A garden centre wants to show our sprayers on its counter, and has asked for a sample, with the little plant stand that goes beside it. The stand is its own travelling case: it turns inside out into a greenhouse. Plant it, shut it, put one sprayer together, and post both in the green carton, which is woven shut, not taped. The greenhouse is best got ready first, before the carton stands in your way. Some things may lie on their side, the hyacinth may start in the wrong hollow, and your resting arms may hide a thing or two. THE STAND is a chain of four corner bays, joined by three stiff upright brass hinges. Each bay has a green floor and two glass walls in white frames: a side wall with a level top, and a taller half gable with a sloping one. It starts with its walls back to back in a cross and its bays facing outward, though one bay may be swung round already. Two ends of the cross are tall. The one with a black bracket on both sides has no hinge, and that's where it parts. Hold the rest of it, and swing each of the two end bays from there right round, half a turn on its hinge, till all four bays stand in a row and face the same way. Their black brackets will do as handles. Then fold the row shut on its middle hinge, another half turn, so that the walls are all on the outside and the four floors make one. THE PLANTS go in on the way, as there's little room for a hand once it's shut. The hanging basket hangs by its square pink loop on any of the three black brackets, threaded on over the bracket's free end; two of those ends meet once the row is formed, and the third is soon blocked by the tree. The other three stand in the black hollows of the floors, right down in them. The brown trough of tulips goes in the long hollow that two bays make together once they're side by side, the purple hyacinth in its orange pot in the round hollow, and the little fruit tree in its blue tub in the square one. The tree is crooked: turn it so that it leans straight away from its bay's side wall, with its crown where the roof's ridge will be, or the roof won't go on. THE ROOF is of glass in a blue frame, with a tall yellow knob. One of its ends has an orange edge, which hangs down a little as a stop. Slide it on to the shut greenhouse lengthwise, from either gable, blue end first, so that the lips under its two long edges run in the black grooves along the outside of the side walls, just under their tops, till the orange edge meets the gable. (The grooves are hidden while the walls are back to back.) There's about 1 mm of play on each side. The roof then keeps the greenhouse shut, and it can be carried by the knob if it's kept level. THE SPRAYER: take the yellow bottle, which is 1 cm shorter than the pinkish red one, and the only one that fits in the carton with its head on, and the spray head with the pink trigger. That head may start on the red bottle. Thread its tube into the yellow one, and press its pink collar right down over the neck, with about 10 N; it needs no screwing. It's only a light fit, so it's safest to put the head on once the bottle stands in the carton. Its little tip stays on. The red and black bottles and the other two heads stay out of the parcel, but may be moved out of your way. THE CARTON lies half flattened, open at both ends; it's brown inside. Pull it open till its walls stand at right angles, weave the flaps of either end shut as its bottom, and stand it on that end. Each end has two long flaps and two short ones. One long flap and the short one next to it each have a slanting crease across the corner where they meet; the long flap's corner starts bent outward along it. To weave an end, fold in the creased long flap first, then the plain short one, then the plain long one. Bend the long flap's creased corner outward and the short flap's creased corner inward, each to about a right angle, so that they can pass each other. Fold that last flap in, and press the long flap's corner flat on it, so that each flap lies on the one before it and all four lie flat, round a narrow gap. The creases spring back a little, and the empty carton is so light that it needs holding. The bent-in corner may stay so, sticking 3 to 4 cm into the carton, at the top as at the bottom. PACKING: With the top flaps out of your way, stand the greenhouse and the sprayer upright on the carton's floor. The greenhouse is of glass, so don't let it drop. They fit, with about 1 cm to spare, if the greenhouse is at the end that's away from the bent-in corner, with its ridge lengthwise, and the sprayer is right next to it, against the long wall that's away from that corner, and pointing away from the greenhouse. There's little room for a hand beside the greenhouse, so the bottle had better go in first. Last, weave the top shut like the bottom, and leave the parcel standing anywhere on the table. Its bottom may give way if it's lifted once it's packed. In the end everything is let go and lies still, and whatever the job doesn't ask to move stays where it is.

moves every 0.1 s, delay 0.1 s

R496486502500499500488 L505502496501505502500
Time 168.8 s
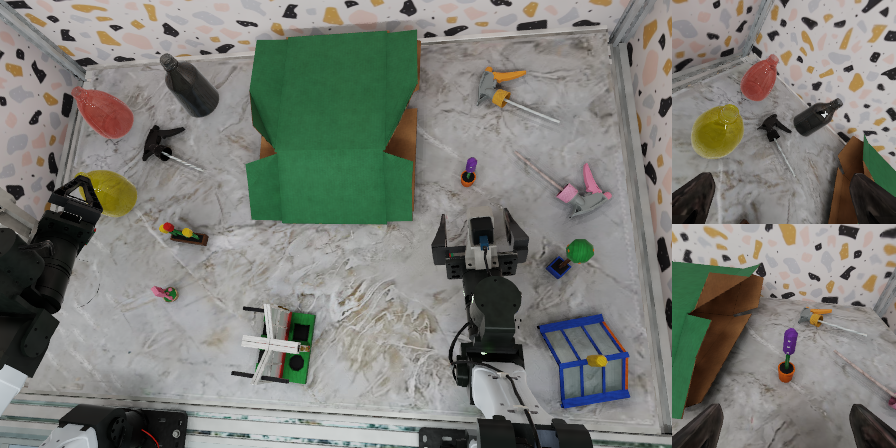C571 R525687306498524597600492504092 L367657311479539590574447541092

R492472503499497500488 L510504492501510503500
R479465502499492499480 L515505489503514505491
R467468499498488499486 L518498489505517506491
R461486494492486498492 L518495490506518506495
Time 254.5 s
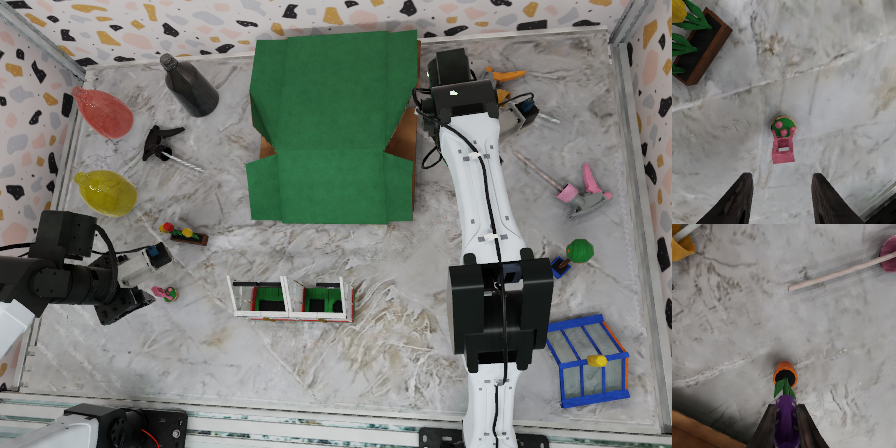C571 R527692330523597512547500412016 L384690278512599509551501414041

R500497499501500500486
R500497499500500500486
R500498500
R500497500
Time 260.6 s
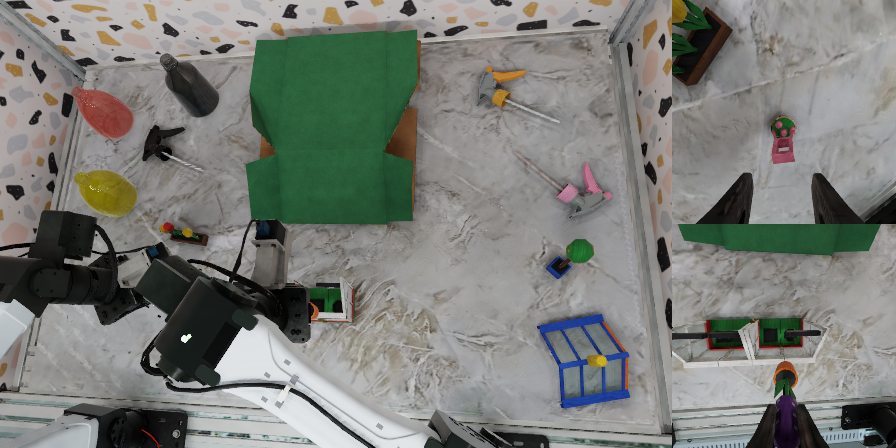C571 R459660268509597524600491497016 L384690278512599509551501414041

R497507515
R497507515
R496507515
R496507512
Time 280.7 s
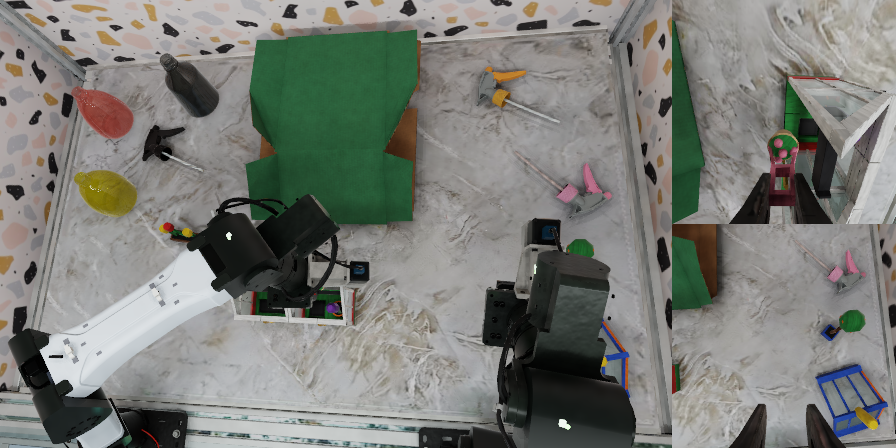C571 R533657271505587550599500490030 L460685279511599501498502400017

R498499503503498500500 L502489496499501497490
R498499504503498500500 L502489496499501497490
R499499504503498500500 L502489496499501497490
R499499504503498500500 L502489496499501497490
R499499504503498500500 L502489496499501497490
R498499504503498500500 L502489496499501497490
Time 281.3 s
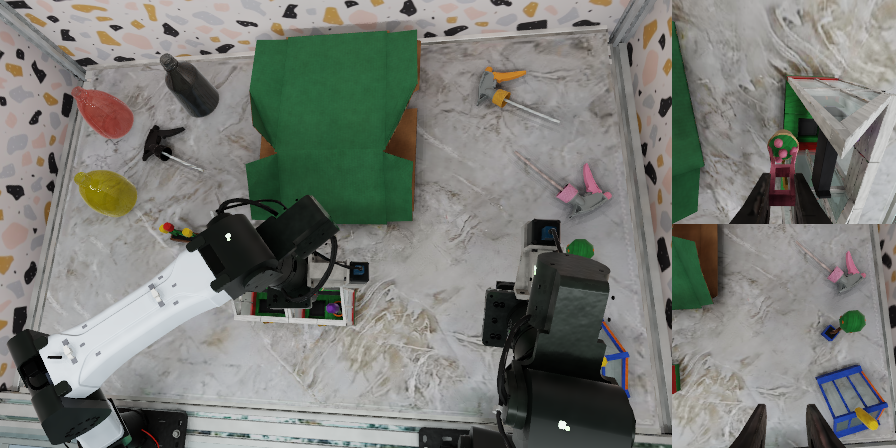C571 R533657271505586550599500490030 L460685279512599501498501400017

R498499504503498500500 L502490498
R499499504503498500500 L502492499
R499499503503498500500 L501494500
R499499504503498500500 L501495500
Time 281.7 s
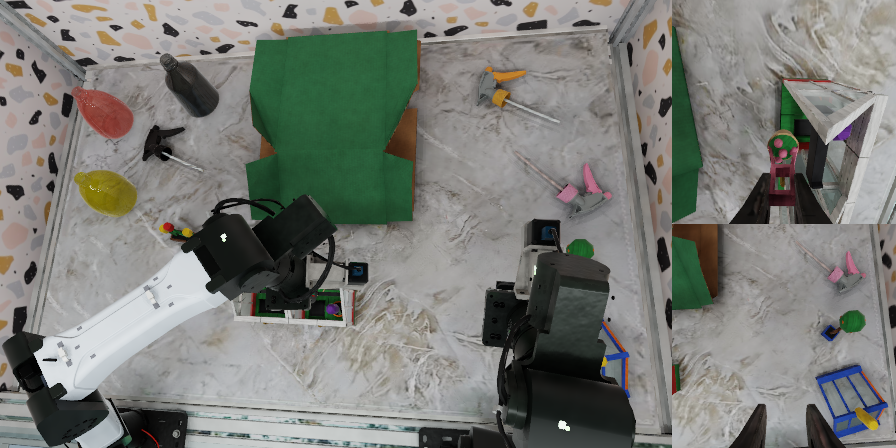C571 R533657271505586550599500490030 L460683278513599500498500400017

R498499504503498500500 L501495500
R498499504503498500500 L501495500
R499499504503498500500 L500496500
R499499504503498500500 L500496500
R499499504503498500500 L500496503
R498499504503498500500 L500497505
R498499504503498500500 L500497507
R499499504503498500500 L499499508
R499499503503498500500 L498501509
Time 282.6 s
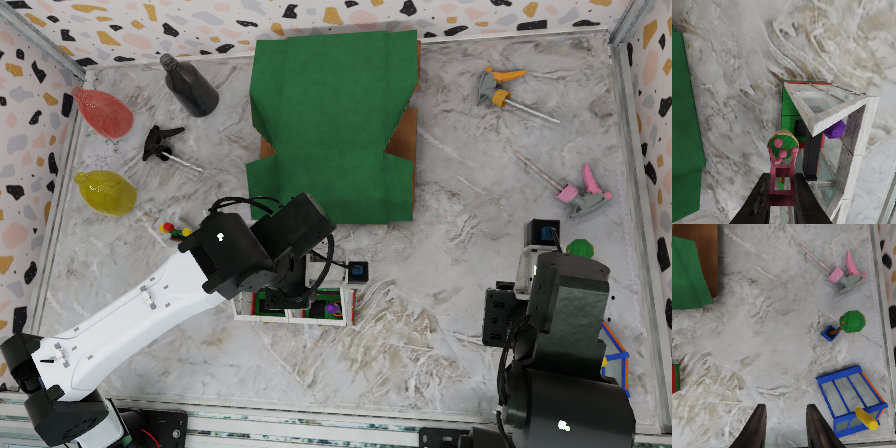C571 R533657271505586550599500490030 L461681279515599501497501400017

R499499504503498500500 L497504510
R498499504503498500500 L497506511
R498499504503498500500 L496508512
R499499504503498500500 L496510513
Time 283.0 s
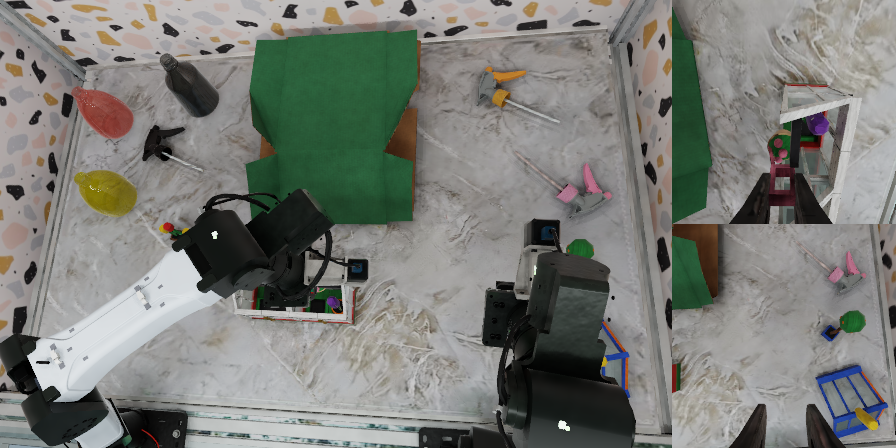C571 R533657271505586550600500490030 L461679279517599501496502400017

R499499503503499500500 L496512515500499503490
R499499503503498500500 L495515515499499504490
R499499504503498500500 L494516515499499504490
R499499504503498500500 L493516516499499504490
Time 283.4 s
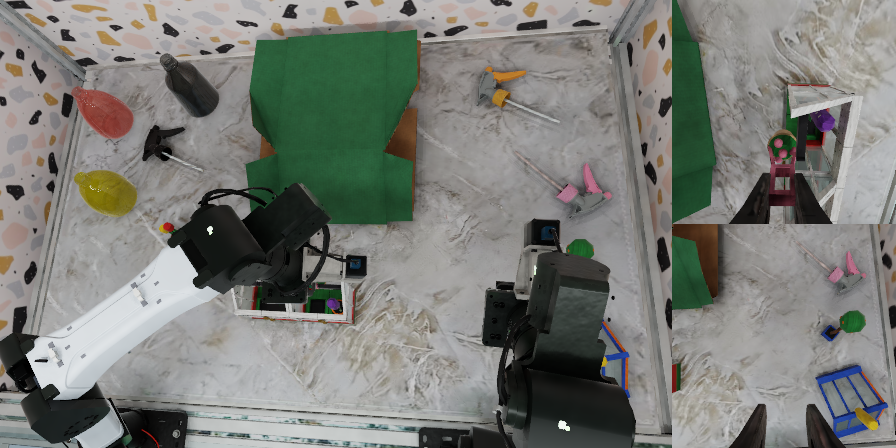C571 R533657271505586550600500490030 L461678281517599501496502400017

R498499504503498500500 L491515515500499503490
R499499504503498500500 L493515514500499503490
R499499504503498500500 L494515512499499503490
R499499504503498500500 L495515510499499504490
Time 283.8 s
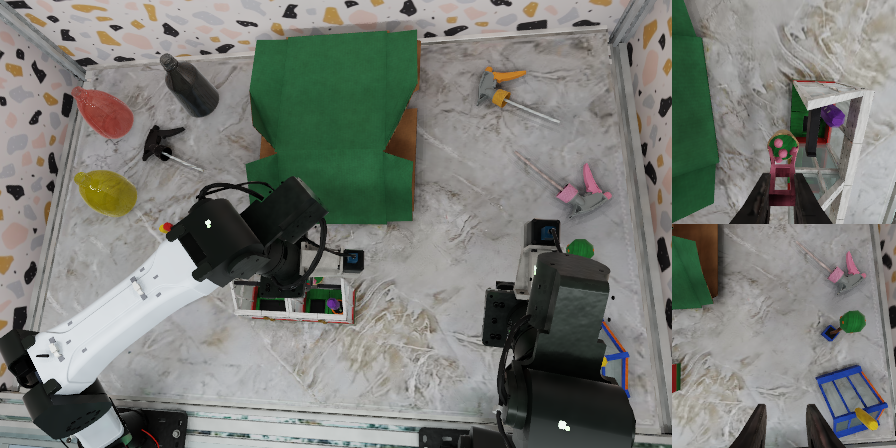C571 R533657271505586550600500490030 L460678282517599501497502400017

R498499504503498500500 L495515509499499504490
R499499504503498500500 L496515510499499503490
R499499503 L497515510500499503490
R499500502 L497515510500499503490
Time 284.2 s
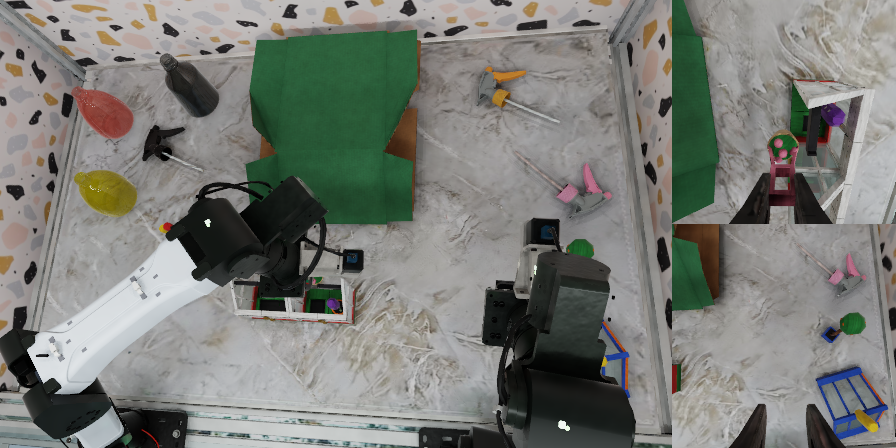C571 R533657272505586551600500491030 L460678282517599501496501400017

L496515510500499503490
L496515510499499503490
L496515509499499504490
L496515509499499504490
L496515510500499503490
L496515510500499503490
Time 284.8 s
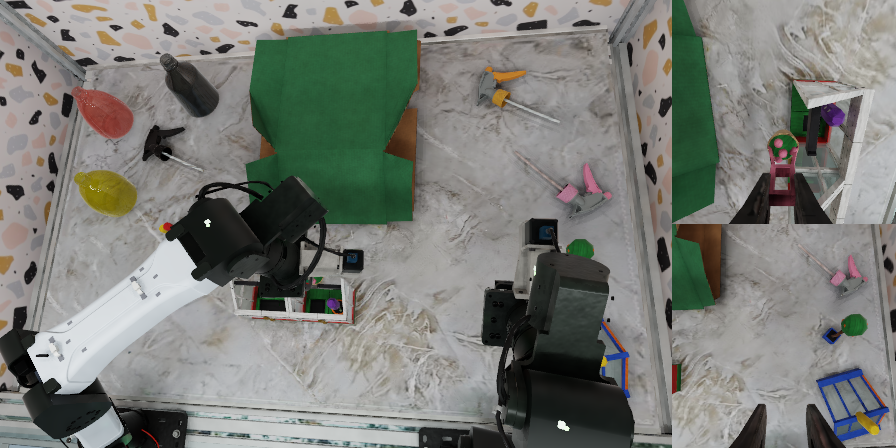C571 R533657272504586552600500492030 L460678282517599501496501400017

L496515510500499503490
L496516509499499504490
L495516509499499504490
L495516509499499504490
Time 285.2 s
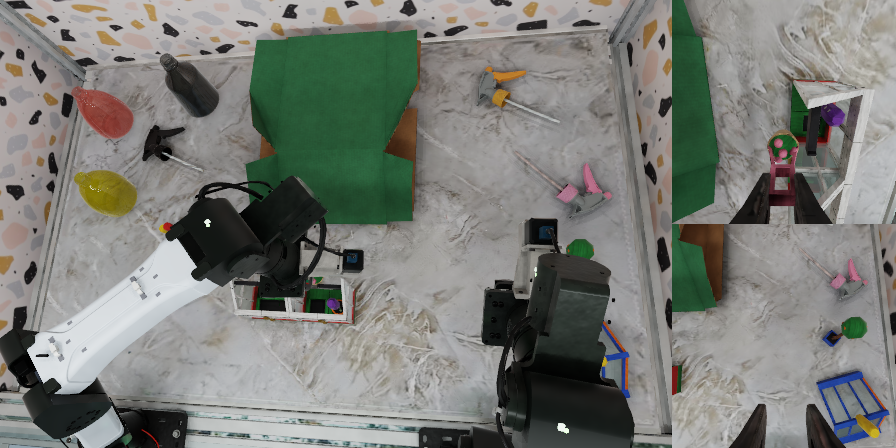C571 R533657272504585553600500492030 L460678282517599501496501400017

L496515510500499503490
L496515510500499503490
L496515510500499503490
L495516509499499504490
L495516509499499504490
L496515508499499504490
L497513508500499503490
L497511507
L497511507
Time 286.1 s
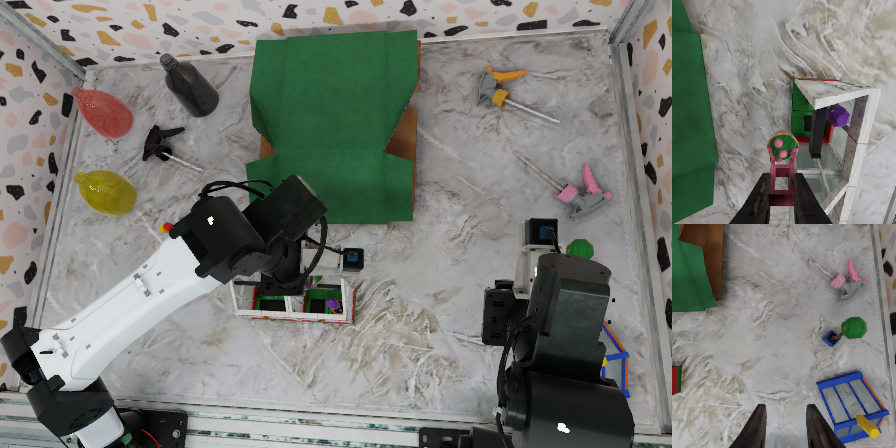C571 R533657272504585553600500492030 L460679283516599500497501400017

L497511507
L497511507
L497511507
L497511507
L497511507
L496511505500501503490
L497509501500503503490
L497505496500503502490
L499503493500503502490
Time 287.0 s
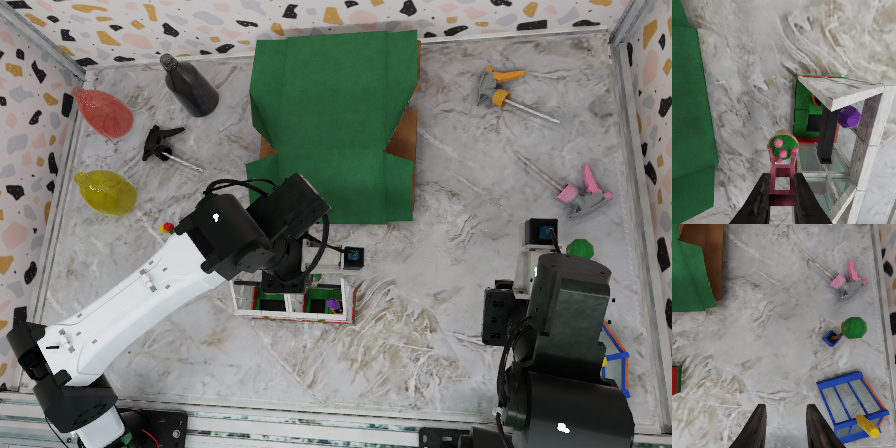C571 R533657272504585553600500492030 L459681284514599500496500400017

L500501491
L501498491
L501498490
L501496489
